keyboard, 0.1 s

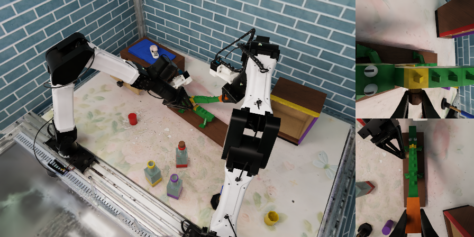R 162 612 571, -30 91 29, 69 0 73, 18. L 41 731 635, 76 64 -11, 53 -70 -48, 19. Camera 817, 0 78 62, 100 0 0

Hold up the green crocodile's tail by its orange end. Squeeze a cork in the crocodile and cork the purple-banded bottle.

R> x4 L> x13
